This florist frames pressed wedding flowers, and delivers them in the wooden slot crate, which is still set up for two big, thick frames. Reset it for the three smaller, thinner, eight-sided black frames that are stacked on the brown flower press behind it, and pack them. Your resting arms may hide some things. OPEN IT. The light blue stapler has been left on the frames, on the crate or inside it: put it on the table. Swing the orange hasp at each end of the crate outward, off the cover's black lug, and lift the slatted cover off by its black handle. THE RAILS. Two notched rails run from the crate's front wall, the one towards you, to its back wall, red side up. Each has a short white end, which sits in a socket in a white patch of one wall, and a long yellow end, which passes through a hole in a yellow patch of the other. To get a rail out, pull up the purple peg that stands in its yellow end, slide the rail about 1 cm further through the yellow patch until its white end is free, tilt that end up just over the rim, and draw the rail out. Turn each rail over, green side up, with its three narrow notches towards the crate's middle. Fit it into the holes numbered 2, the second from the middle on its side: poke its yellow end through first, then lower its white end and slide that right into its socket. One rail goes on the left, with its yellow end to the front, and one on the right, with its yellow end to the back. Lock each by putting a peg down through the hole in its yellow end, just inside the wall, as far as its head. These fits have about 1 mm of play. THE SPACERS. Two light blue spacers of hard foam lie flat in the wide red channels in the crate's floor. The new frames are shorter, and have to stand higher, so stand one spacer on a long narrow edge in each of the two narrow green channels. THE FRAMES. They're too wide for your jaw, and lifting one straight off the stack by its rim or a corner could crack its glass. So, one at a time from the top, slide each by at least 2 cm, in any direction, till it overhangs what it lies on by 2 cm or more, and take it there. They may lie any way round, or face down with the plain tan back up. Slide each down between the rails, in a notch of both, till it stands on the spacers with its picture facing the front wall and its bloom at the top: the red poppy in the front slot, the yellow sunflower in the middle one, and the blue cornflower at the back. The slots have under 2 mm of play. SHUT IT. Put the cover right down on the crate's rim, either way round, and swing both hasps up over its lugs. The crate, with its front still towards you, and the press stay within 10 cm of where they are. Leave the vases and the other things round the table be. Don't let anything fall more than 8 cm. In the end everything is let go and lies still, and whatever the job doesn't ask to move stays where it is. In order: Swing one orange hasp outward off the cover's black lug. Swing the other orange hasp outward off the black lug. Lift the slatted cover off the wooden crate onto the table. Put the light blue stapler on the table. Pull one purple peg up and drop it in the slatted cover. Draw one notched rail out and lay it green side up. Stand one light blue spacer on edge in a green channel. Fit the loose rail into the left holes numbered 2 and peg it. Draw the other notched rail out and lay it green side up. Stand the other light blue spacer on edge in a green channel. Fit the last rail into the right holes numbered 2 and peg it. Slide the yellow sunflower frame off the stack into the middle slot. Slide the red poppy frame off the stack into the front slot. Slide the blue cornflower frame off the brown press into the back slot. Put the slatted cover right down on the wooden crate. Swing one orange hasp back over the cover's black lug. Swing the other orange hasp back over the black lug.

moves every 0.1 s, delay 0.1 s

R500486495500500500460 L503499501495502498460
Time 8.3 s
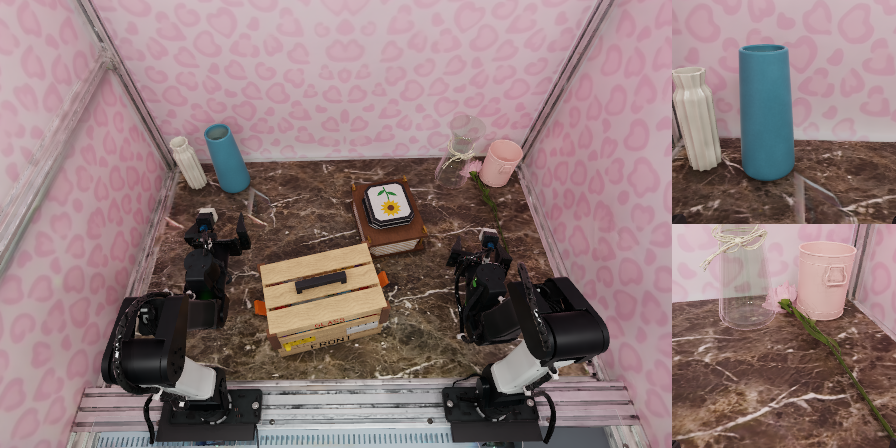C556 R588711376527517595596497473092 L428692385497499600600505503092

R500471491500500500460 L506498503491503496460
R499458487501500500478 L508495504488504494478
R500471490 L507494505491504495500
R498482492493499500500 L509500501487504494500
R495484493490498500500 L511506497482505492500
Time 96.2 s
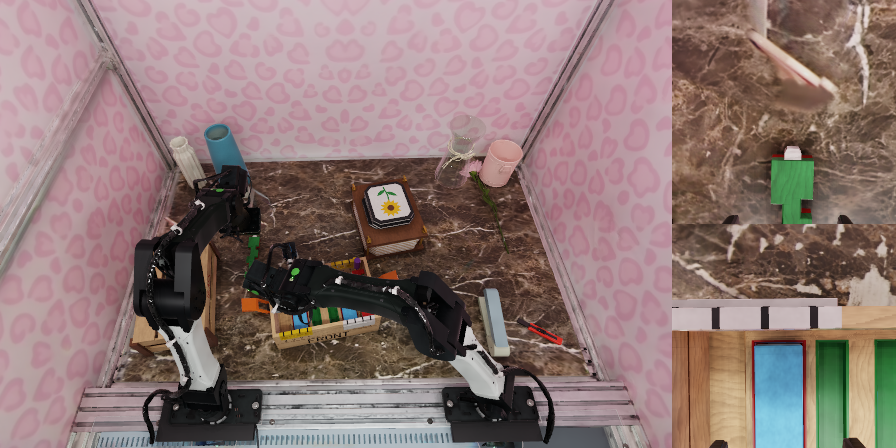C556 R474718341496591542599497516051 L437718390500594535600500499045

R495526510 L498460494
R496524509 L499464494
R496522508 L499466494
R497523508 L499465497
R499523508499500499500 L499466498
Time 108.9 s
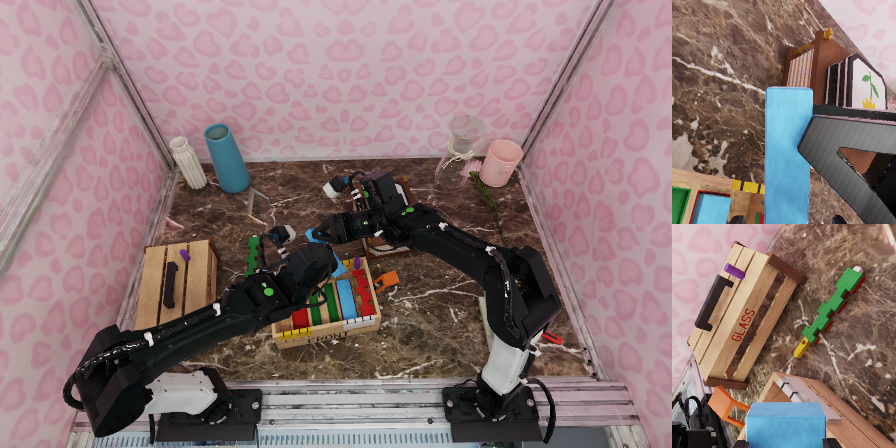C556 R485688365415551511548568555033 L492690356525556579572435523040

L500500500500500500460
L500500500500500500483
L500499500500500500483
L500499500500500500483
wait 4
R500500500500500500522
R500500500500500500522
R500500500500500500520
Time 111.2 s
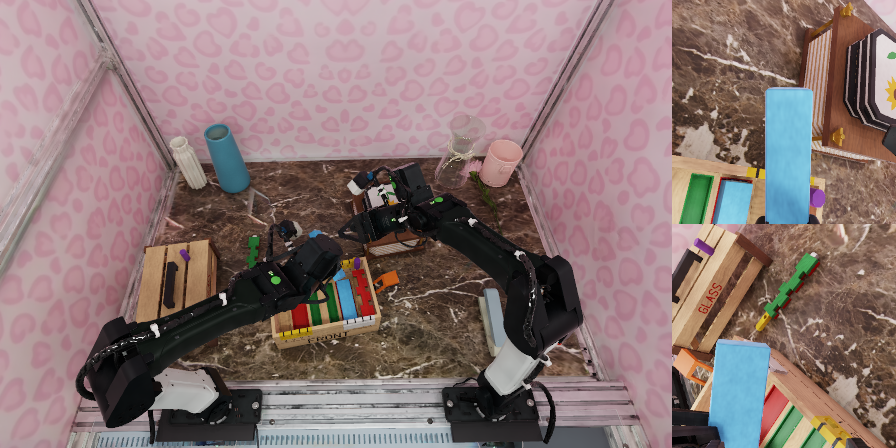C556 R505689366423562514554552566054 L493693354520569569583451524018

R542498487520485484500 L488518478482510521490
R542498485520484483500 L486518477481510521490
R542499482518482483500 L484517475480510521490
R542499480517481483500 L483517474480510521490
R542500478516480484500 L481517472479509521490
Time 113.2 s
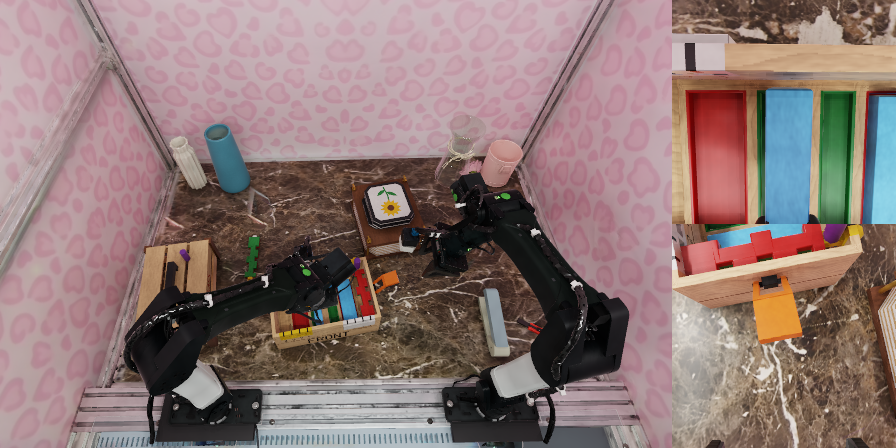C556 R548694348453588505503496600054 L485720340500594535599495513017

R503498490 L496516497499499501490
R502498493 L496516497
R501499496 L496514497
L496511497
L495508496
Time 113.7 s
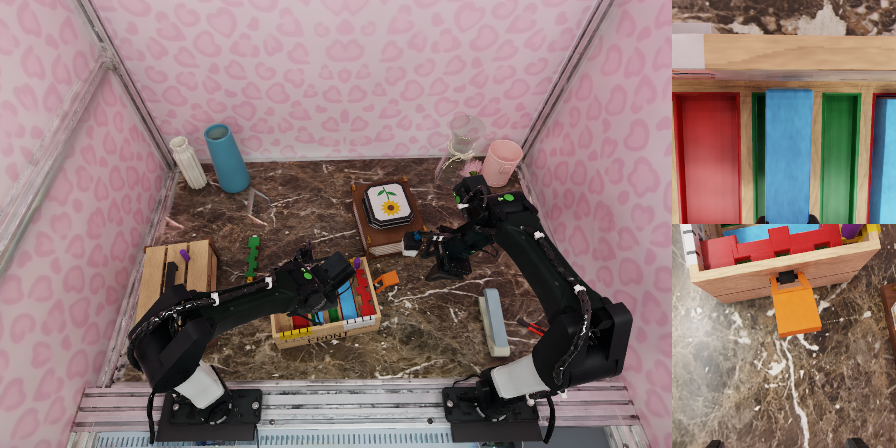C556 R549694346454589503501497600054 L485723340501594535599494513017

L495507496
L494508495
L494508495
L494507496
L496504498
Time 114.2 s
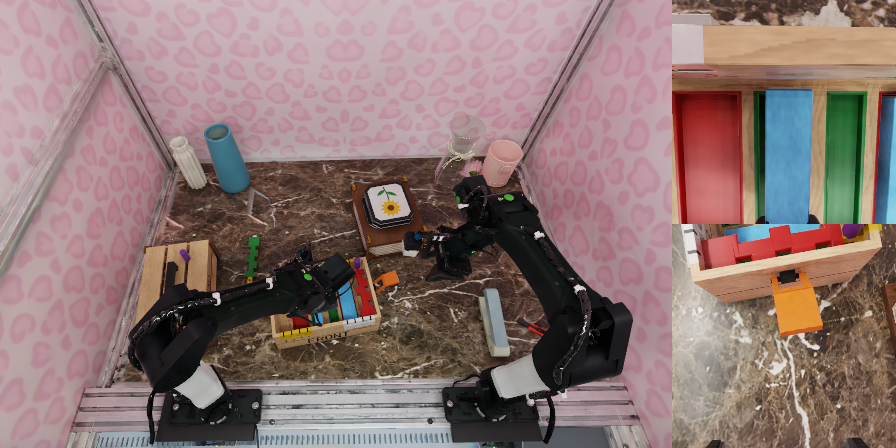C556 R549694346454589503501498600054 L484725339499594534599496513017

L498501499
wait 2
L500500499
L501500498
L501499498
L501499498
L501501497500500502490
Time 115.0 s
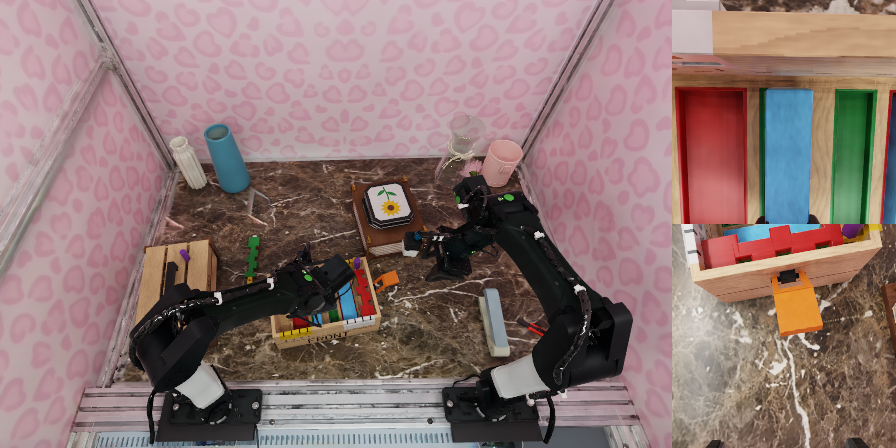C556 R549694346454589503501498600054 L484725339499594534599496515017

L500504497499500503490
L499506497499500503490
L499506498499501503490
L500506498
L500507498499501502490
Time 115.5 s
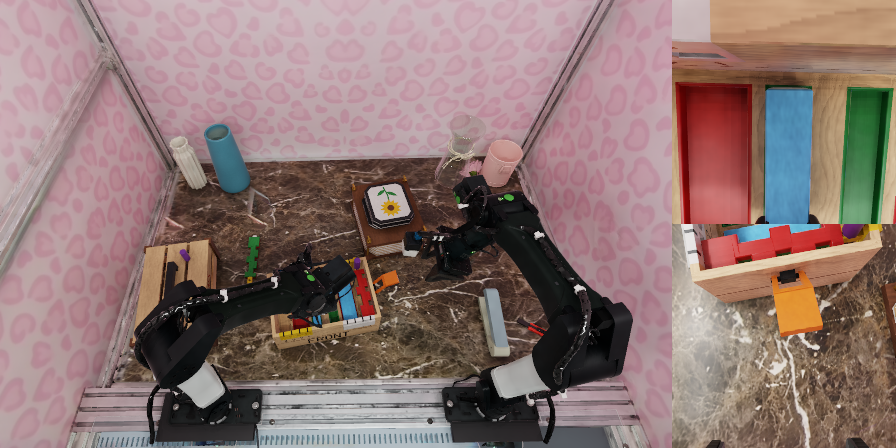C556 R549694346454589503501498600054 L484727338496595532599499516017

L500505499
L501503499
L501503499
L501504498
L501504499
L501503498
L501503499
L501503499
L501503499
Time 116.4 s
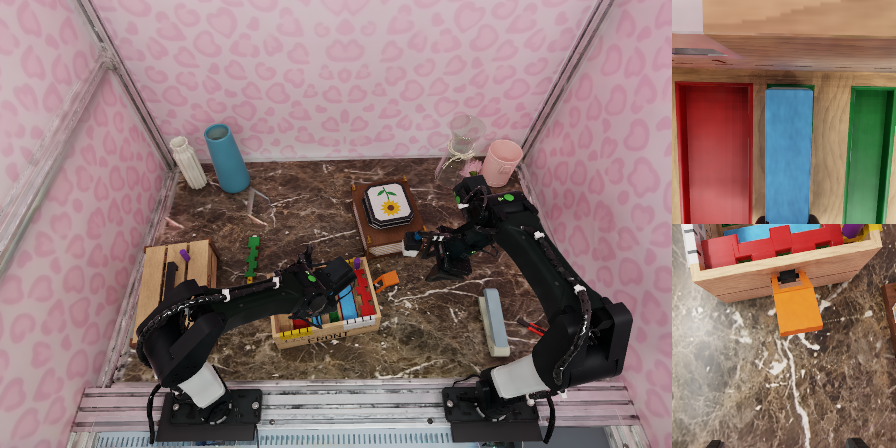C556 R549694346454589503501498600054 L483728338496595532599499515017

L501503499
L501503499500501501514
L501503499500501501509
L500503500500500501507
hold
L501496500
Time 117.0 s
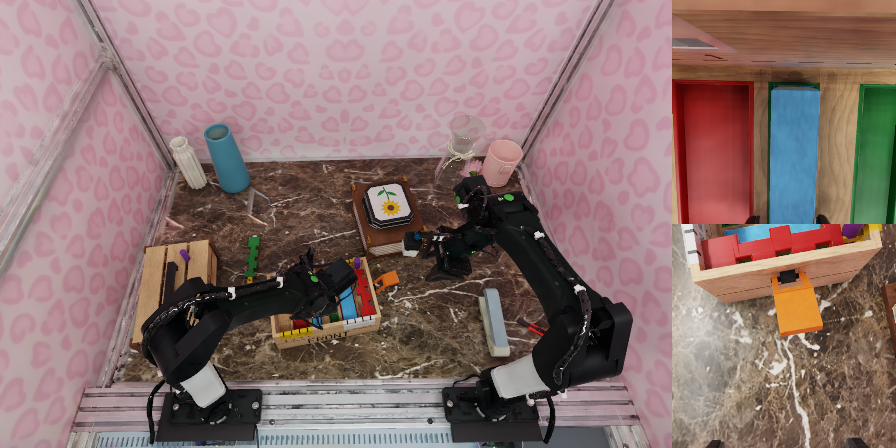C556 R549694346454589503501498600054 L483730338494595531599501515026

L501496500
L501496500
L500496501
L500496501
L500497501
L500497501
L500497501
hold
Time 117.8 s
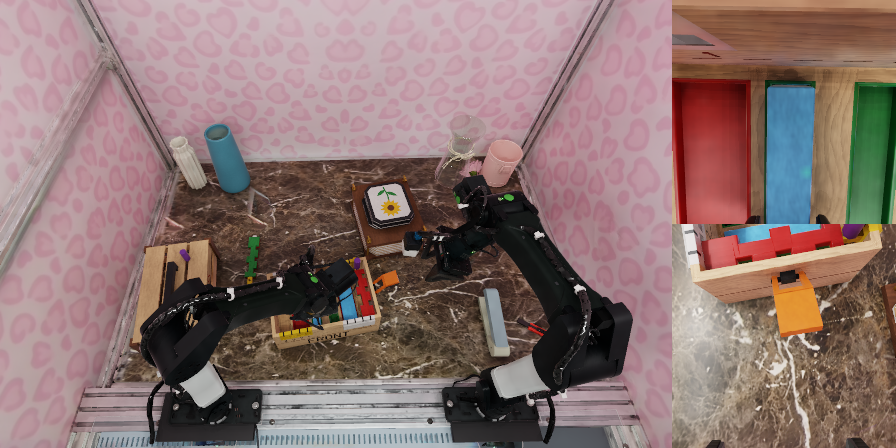C556 R549694346453588503501498600054 L484729338495595532599500515026

hold
hold
hold
R488500509500498498477 L500491500500501500506
R476499517500496497477 L500482500500501500506
R471497522501495496488 L501478501
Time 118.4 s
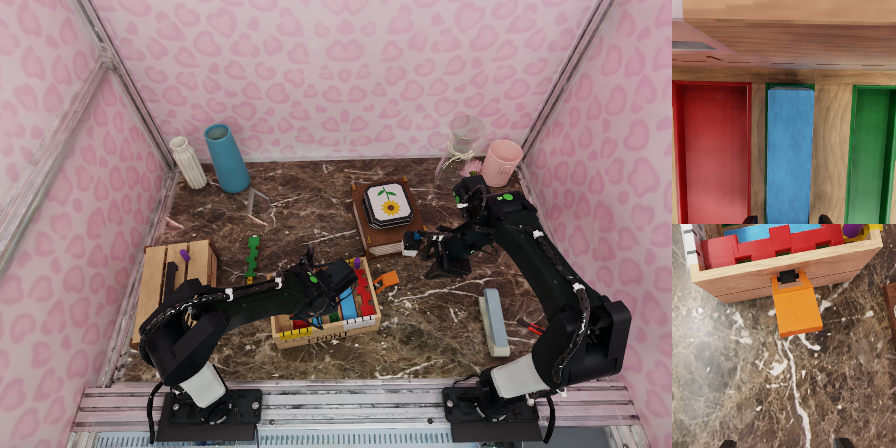C556 R547695347454589500500500600032 L483728338495595532599500515031

R467495523503494495500 L502467501
R468495523504496494500 L501460501
R469497522504496493500 L499456499
R467501520503496493500 L496455500
R466502518503496492500 L492456501497500502500
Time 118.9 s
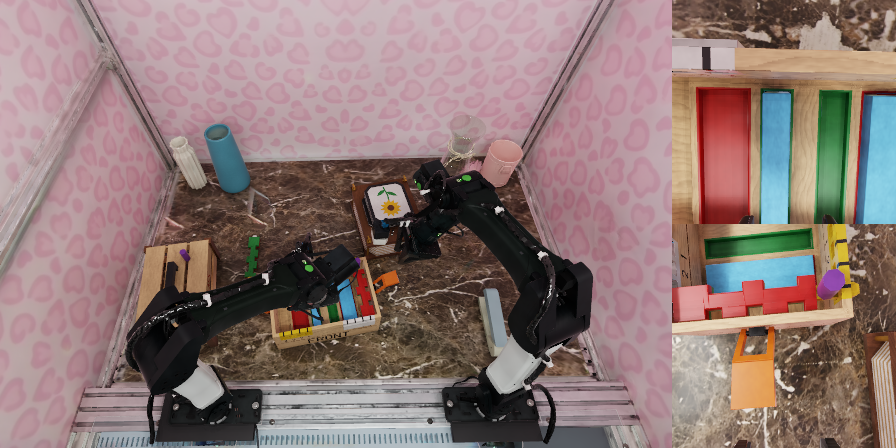C556 R533695355457590497491499600032 L485714339498594534599497515031

R467502516503497493500 L490461501497500503500
R465504512504497493500 L484469508497502503520
R464505510503497493500 L477476515496503502520
R467505508503497493500 L476482518496503502510
R479503507503499495500 L476488522497505501500
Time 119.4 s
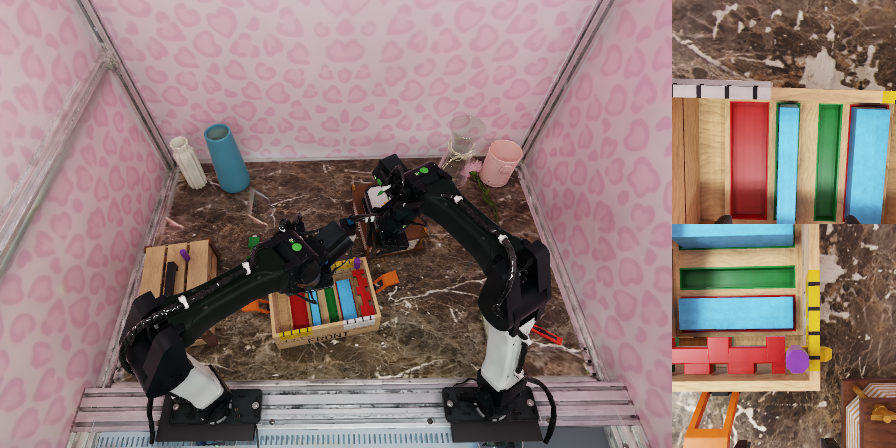C556 R516698361462592495483498599032 L479700344495594533599499517051

R494501503503501495500 L476494524498508499500
R501497503503502496500 L473498528498509498500
R502496503503501497500 L483498521499508497500
R501496502503500498500 L484500521500509497500
R501496502503500498500 L482502522501509497500
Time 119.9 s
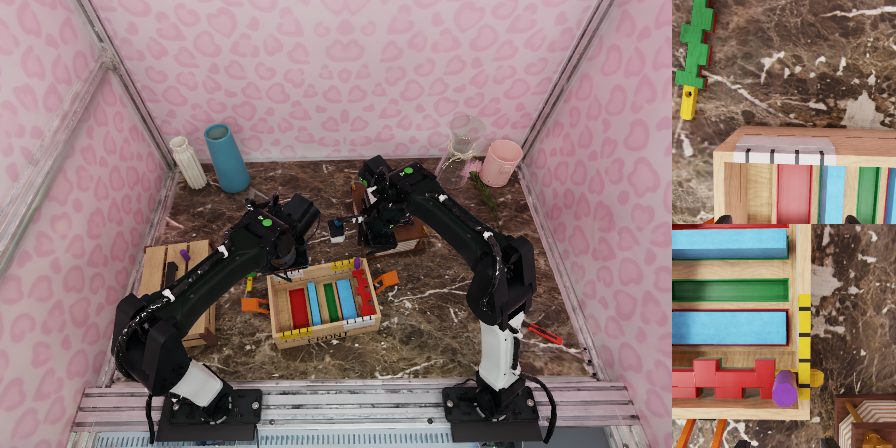C556 R515699361464593495483499599032 L468698353495595532599501513051

R500496502503500498500 L474503527502509497500
R499496501 L480502522502508497500
R499497500 L481501521502509497500
L479501522503510497500
L470502525504509498500
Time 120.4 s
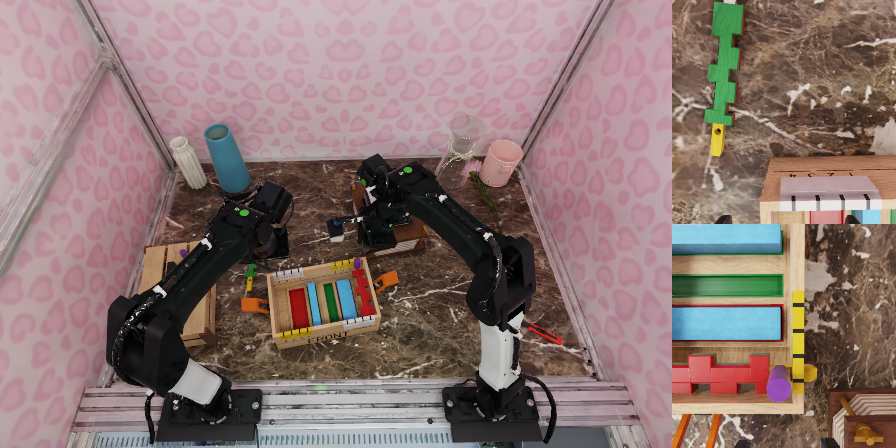C556 R515698362466594498483496599032 L458699360496594533600501509051

L478502520504508498500
L480505518505509498500
L478508519506510498500
L475509519506508498500
L480518519506507498500
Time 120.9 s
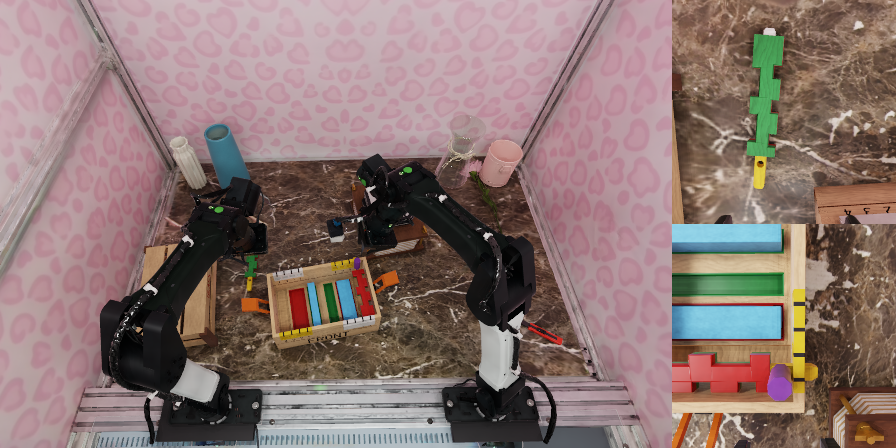C556 R515698362466594498483496599032 L443702365496593535600502505051

L489526517506508498500
L495528515505507498500
L499526515505505497500
L502522516506504497500
L503523514505503497500
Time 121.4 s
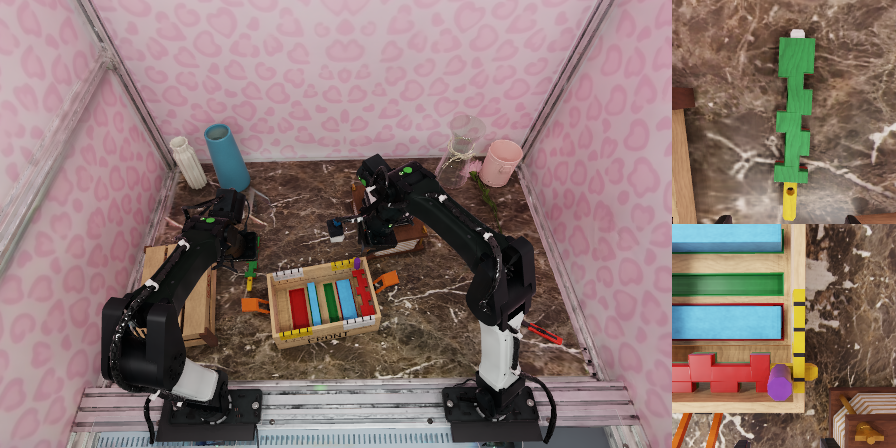C556 R515698362466594498483496599032 L439711367497593537600503501051

L503522512503503497500
L503518512503502497500
L503515512503502497500
L503514511502502497500
L503515509502502497500
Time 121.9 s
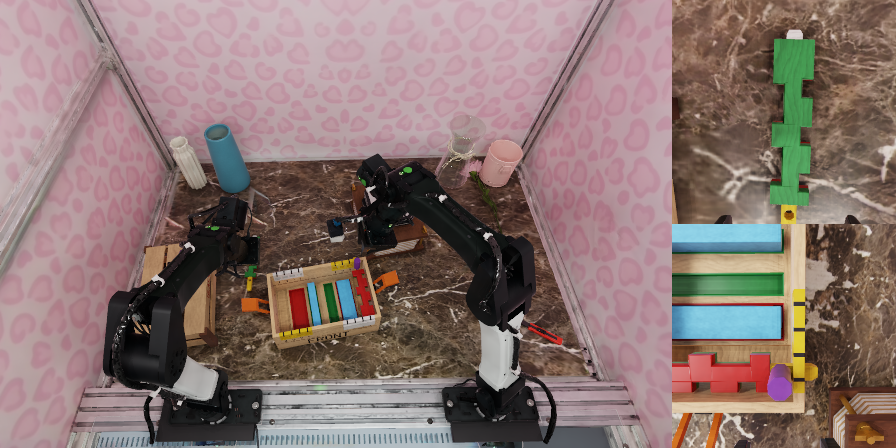C556 R515698362466594498483496599032 L439717368497592539600503500051

L503515508501502497500
L502516507501502497500
L502512508501502497500
L502510507501502497500
L502507507501502497500
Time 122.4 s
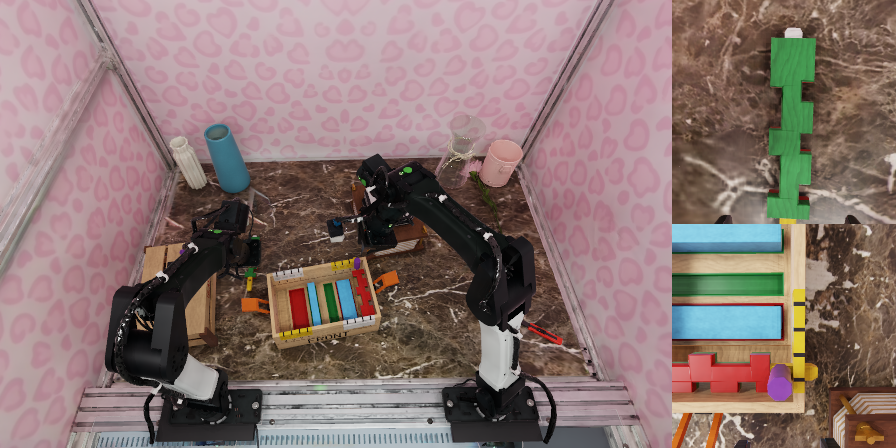C556 R515698362466594498483496599032 L439720368497592540600503499051

L502507506501502497500
L502507505500501497500
L502507505500501497500
L502506504
L502503503
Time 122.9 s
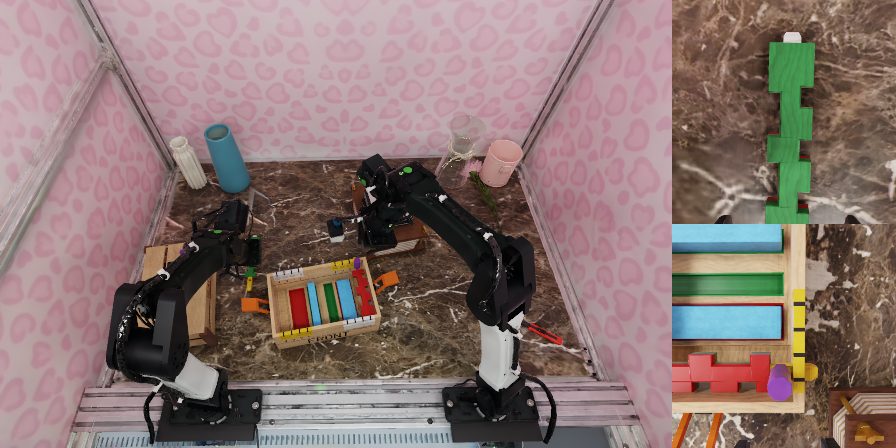C556 R515698362466594498483496599032 L439722370499592540600502499051

L501501502
hold
hold
hold
hold
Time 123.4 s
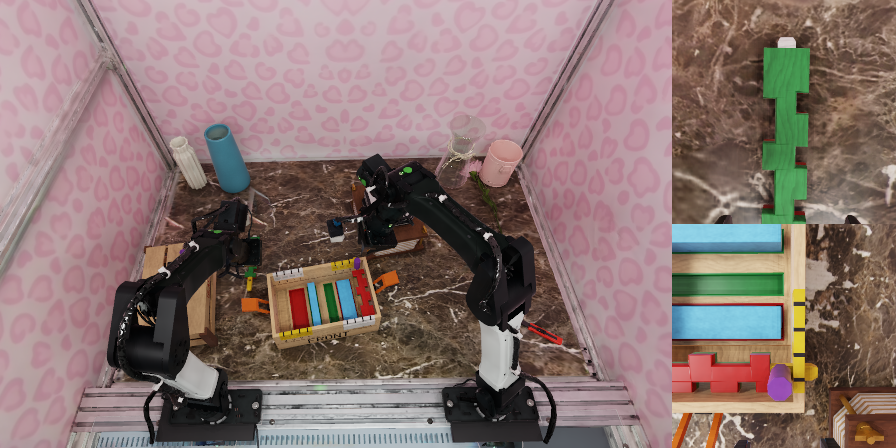C556 R515698362466594498483496599032 L439722370500591541600501498051

R495512497 L501513498
R491523496 L502523498
R491526495499501500500 L503525497
R491522498 L503522500
R493515503 L504515505503500499500
R495513503 L504514506503500499500
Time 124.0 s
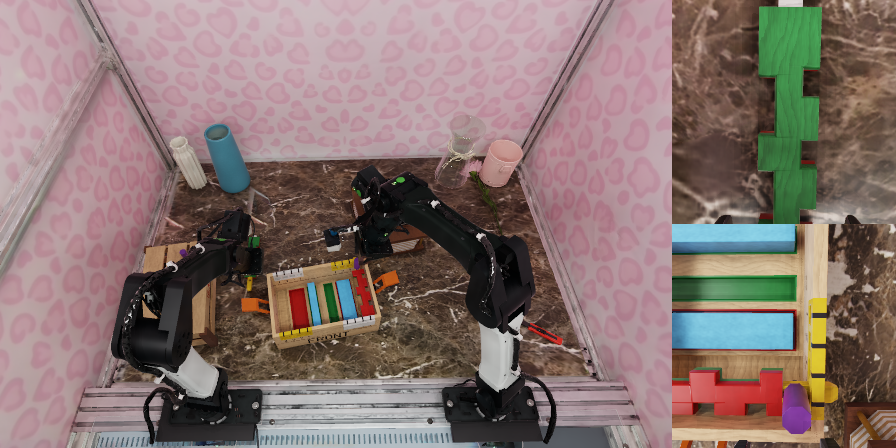C556 R513705359467594496483498599032 L439732368500592538600501498051

R496512502 L504512505
R497511501 L504510503
R497509501 L504506503
R498510500 L503503503
R499512500 L503500503
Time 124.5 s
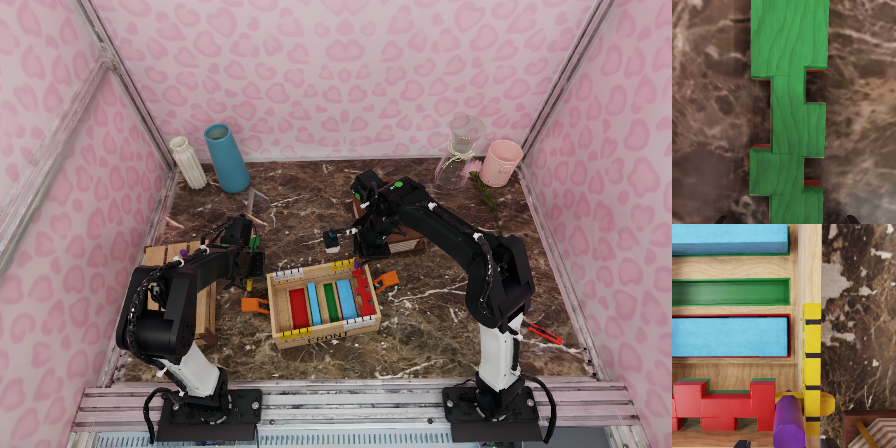C556 R512707360466594497484497599032 L439736369500592539600501498051

R499514499 L503499502
R499514500 L503499500
R498510501 L503500500
R498508501 L503500500
R499506500 L503500500
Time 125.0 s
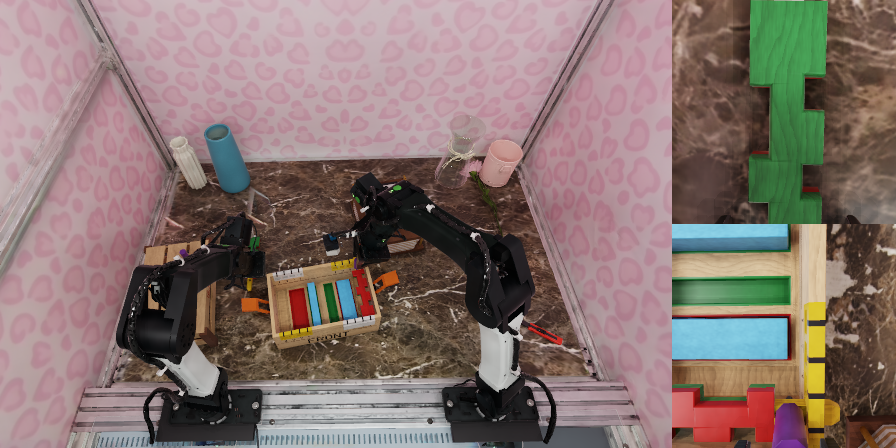C556 R512710360466594497484497599032 L439736369500592540600501499051

R499506499 L502500499
R500507499
R500506499
R500505499
R499503500
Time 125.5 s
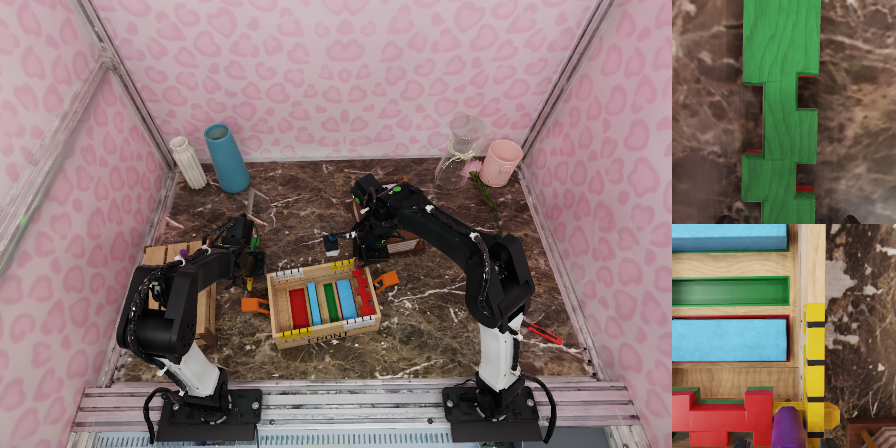C556 R512711360466594497484497599032 L440736369500592540600500499051

R499502500
hold
hold
R501502499
hold
hold
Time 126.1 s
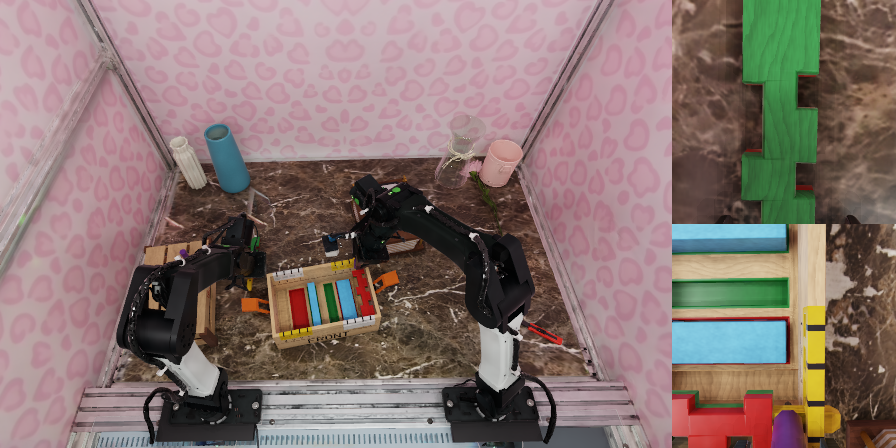C556 R512711360466594497484497599032 L440736369500592540600500499051

hold
hold
R500500501500500500468 L500499500500500500460
R500500501500500500468 L500499501501500500460
R500500500500500500486 L500499501500500500468
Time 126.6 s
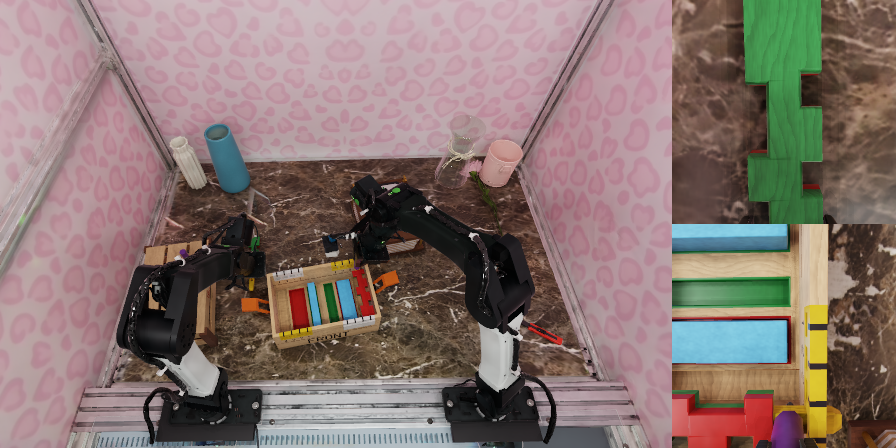C556 R512711360466594497484497599014 L440736369500592540600500499029

R500500500500500500486 L500499500500500500471
R500500500500500500486 L500499500500500500471
L500499500500500500471
R500495500 L500484500
R500491500 L500470500
R500487500 L500457501
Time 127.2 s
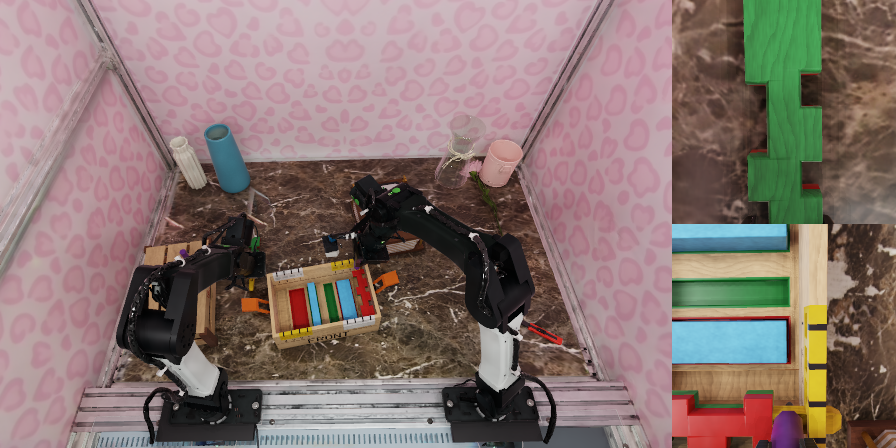C556 R512711360466594497484497599014 L440735368500592538600500499029

R500480501 L500448504
R500476500 L500447502
R500475500 L499452497
R502465499 L501450493
R504456500 L504445491498499501490
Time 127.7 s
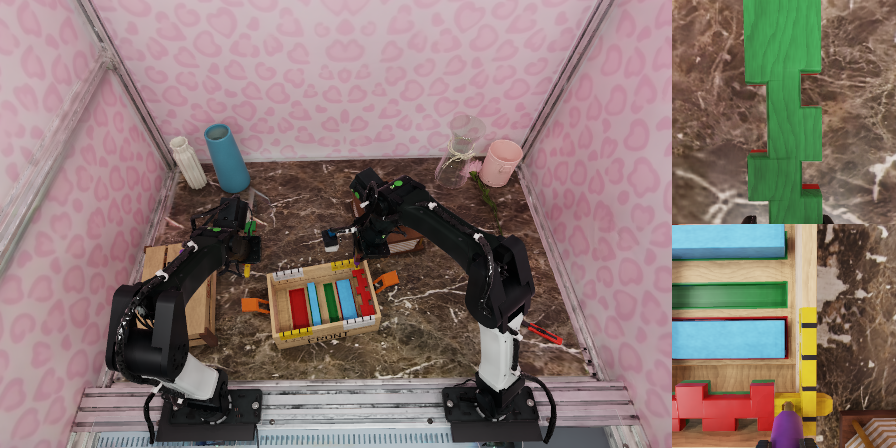C556 R512705360466594498484496599014 L440717371501591542600500499029

R518460497498502500490 L513451486498498502490
R533472493496503500490 L519460481499496503490
R535488489494503499490 L515475479498495504490
R541488488496504501490 L515485477498493504490
R542486486498503504490 L517488477501491505490
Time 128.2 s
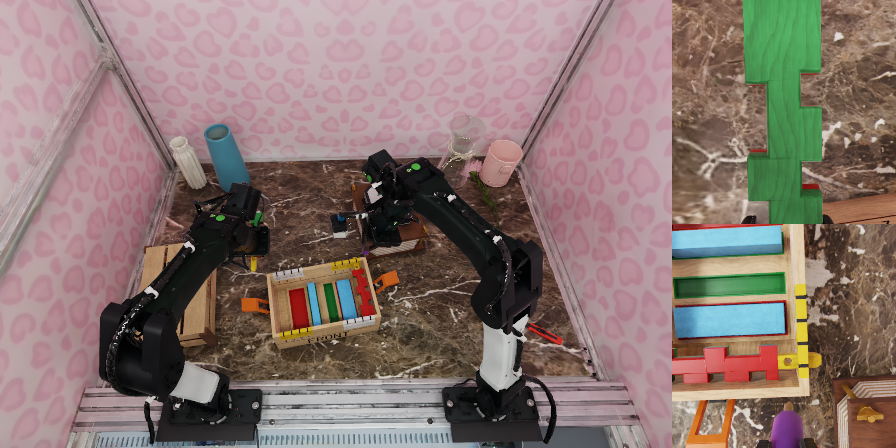C556 R519693360465594498489498599014 L449703365500592540600501498029

R543487484499503505490 L523487477504490505490
R543488484500503506490 L523488475507489505490
R541491482501502506490 L519490473508488504490
R538493480501502507490 L516493472509487505490
R537495478501502507490 L514494471510487504490
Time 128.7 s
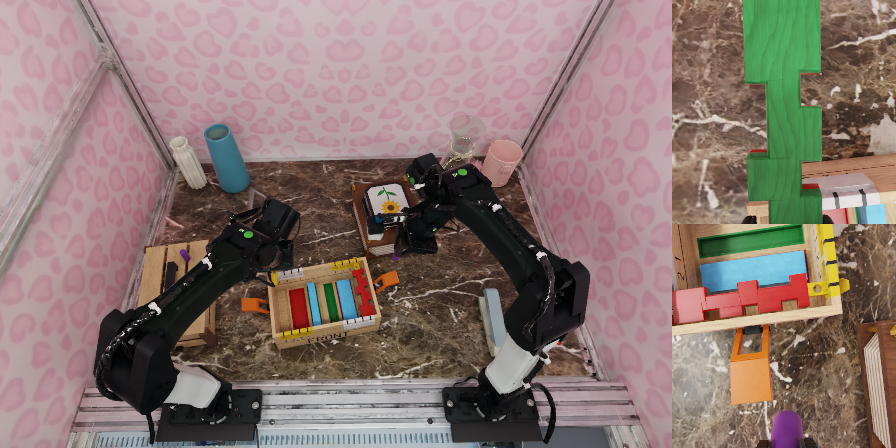C556 R536691354461592499497499600014 L463701356496590544600504501029

R535497476502503508490 L513494471512487503490
R533499475502503508490 L510494472514487502490
R520498484502501506490 L508497472516488500490
R507496493503499505490 L507501474517488499490
R499497499502497504490 L500500485514489499490
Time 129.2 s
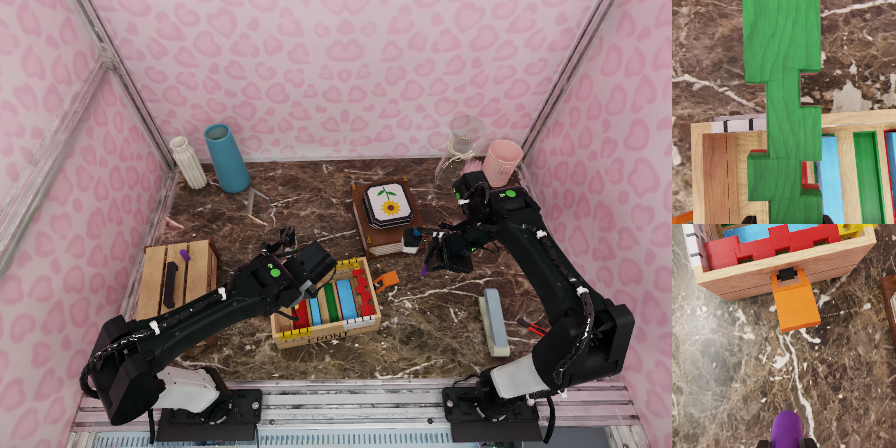C556 R549690346456590504505498600014 L474702340493583555600504507029

R499499499501497503490 L497505495512490499490
R499498499501498502490 L494509501510491498490
R499498499 L494512500508494499490
R499499499 L497510501507496499490
L499506504507496499490
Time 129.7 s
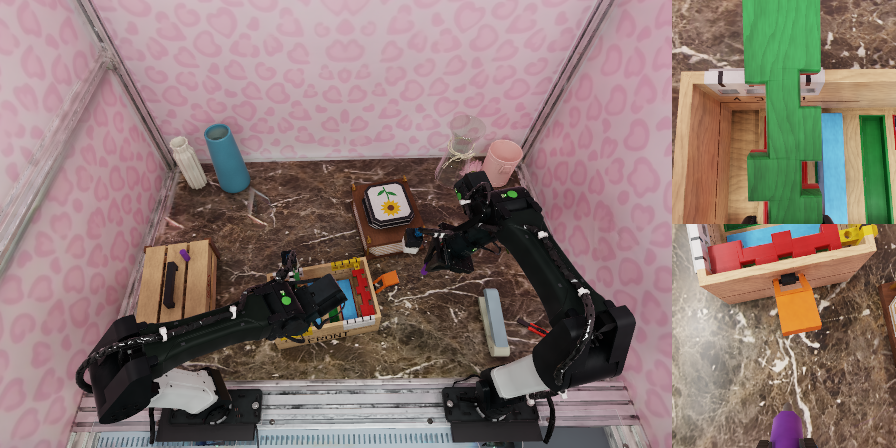C556 R549690345454589503503498600014 L474708336490580559599503513029

L498505505506497500490
L497505505505497501490
L496505504505498502490
L496506503504498502490
L496507503504498503490
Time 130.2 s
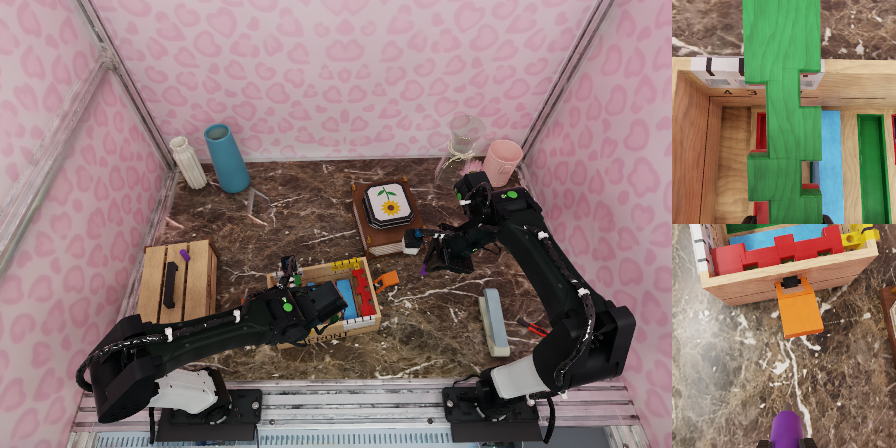C556 R549690345454588503502498600014 L475712336492579561599499514029

L496506504504498503490
L496503504504498503490
L495501504504498503490
L495499504503499503490
L494499504503499504490
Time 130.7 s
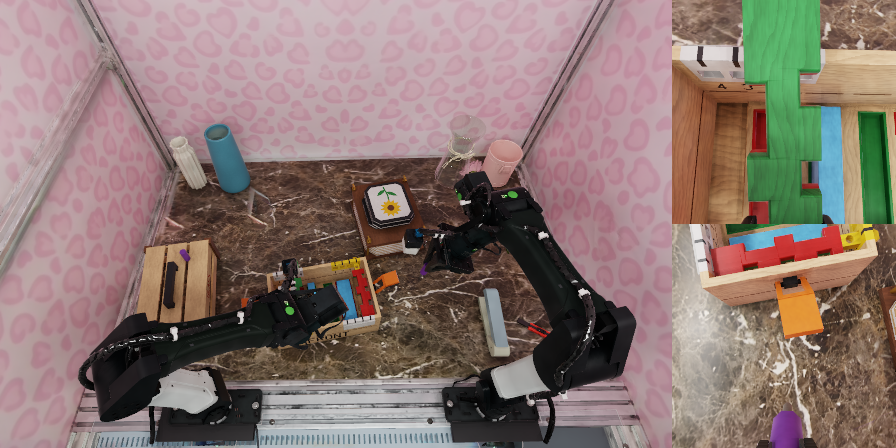C556 R549690345453588503502498600014 L476714336492579561599498515029

L494499504503499504490
L493499504503499504490
L494499503502499504490
L495499502502499503490
L497499501
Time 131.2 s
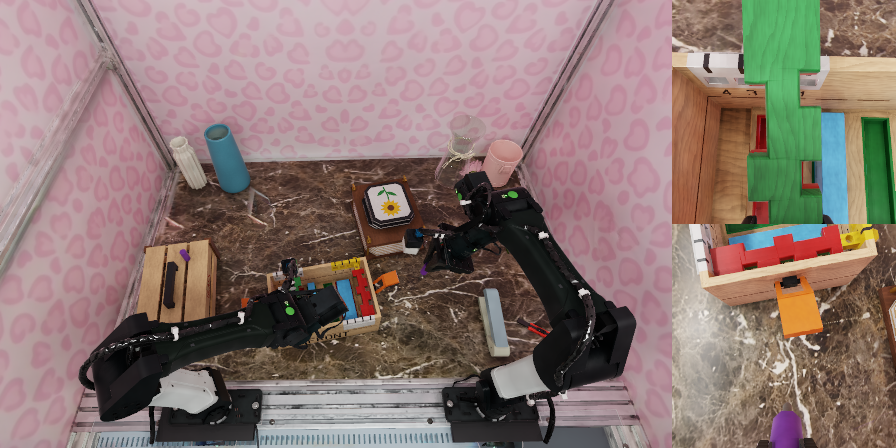C556 R549690345454588503502498600014 L475714336490577563599500515029

L497499501
L498500500
hold
hold
L498501499499501501490
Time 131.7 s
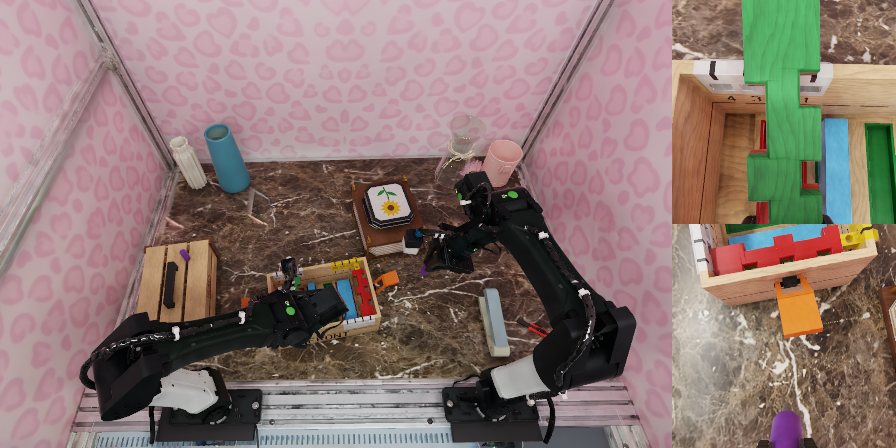C556 R549690345453588503502498600014 L474713337489576564599501516029

L496501500499502501490
L496501499499503501490
L496500499499504501490
L499497500500503499490
L501496501500502498490
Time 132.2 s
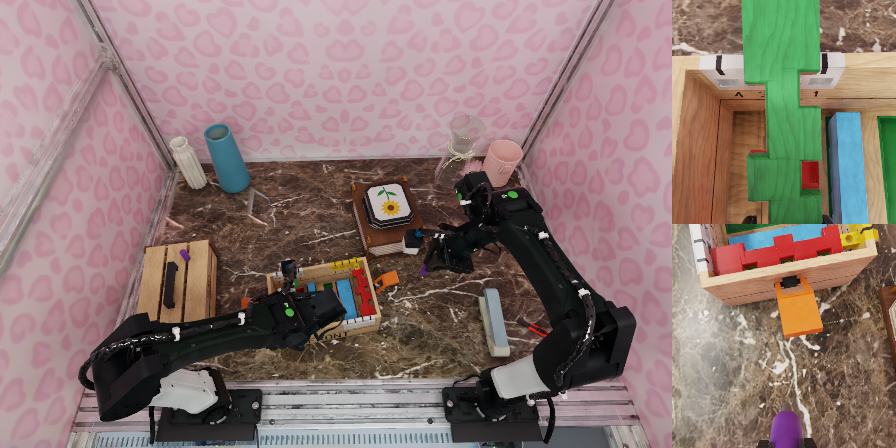C556 R549690345453588503502498600014 L473715336488577563599505512029

L502497501500501497490
L502497501500501497490
L502497501500501497490
L503498501500501497490
L503499501
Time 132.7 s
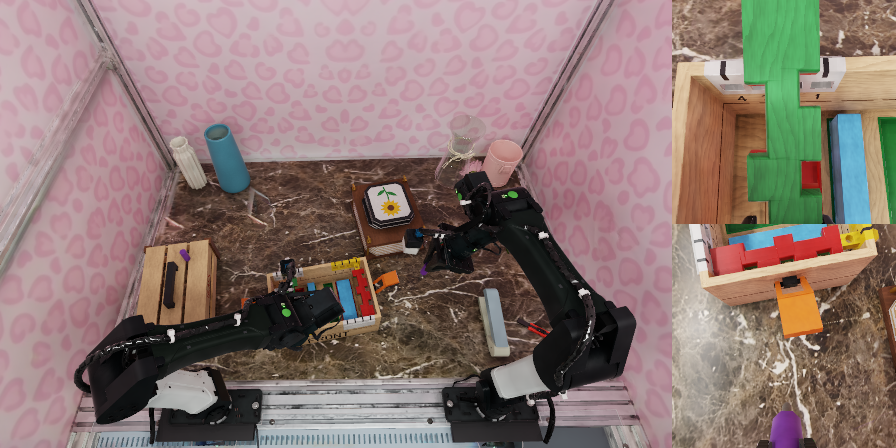C556 R549690345453588503502498600014 L472714336489576564599504512029

L503501500
L502501500
hold
hold
hold
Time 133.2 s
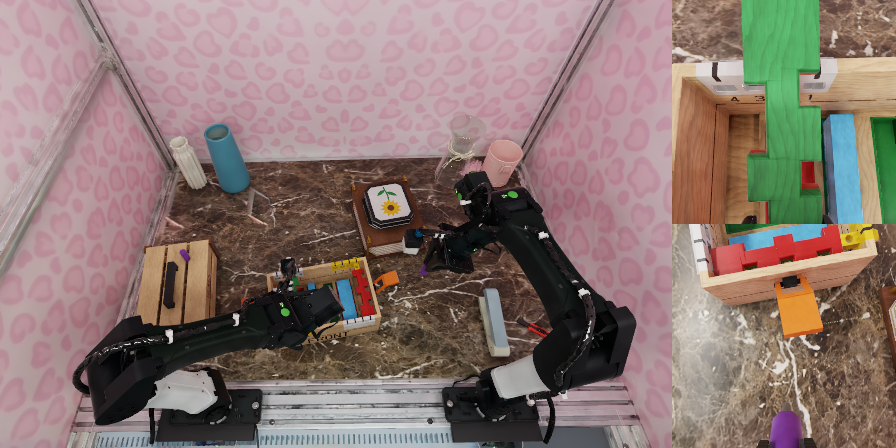C556 R549690345453588503502498600014 L473714336491577563599503511029

hold
L500499500
L500498500500499499490
L500498500
L500498500
L500500498
L501501497498500499490
L501502495497500499490
L501503494496500498490
L500504493496500499490
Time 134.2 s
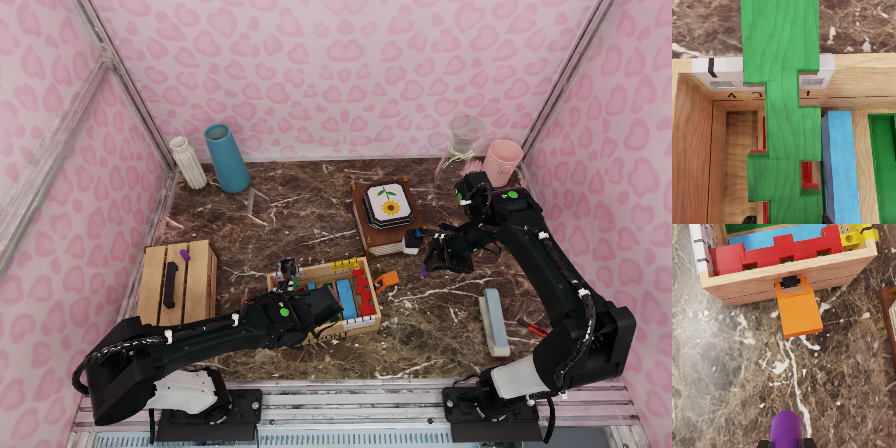C556 R549690345453588503502498600014 L474714336492578562599502510029

L500504493495500499490
L500505492495499499490
L500506491494499499490
L499504493495499499490
L500503495497500499490
